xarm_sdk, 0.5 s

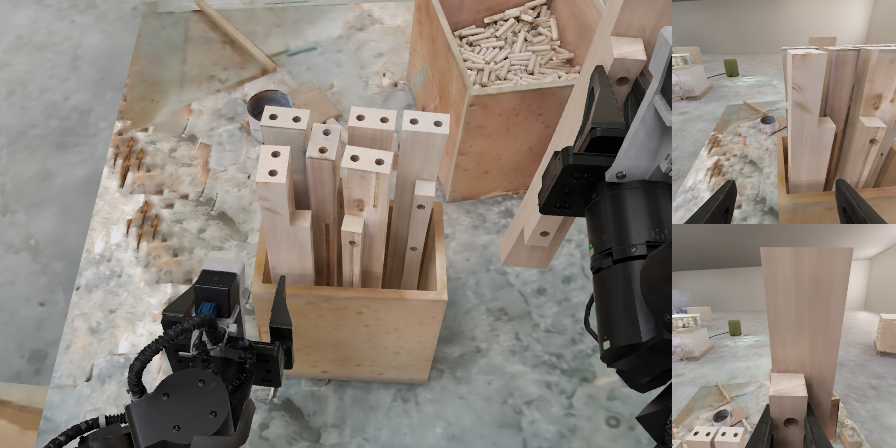R 303 -168 563, 98 1 17, 1 -100 -1, 20. L 273 112 312, 100 -3 -4, -3 -100 -1, 70. Camera -71 -8 882, 60 5 -80, 9 -100 0
right.set_servo_cartesian([303.2, -168.1, 562.6, -1.9, -80.0, -177.3])
right.set_gripper_position(177)
left.set_servo_cartesian([273.1, 112.4, 311.6, -158.2, -87.8, -23.7])
left.set_gripper_position(629)

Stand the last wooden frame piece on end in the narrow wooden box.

right.set_servo_cartesian([308.0, -162.7, 559.6, -2.0, -79.9, -176.6])
right.set_gripper_position(0)
left.set_servo_cartesian([254.0, 198.3, 320.0, -178.6, -73.5, -2.8])
left.set_gripper_position(775)
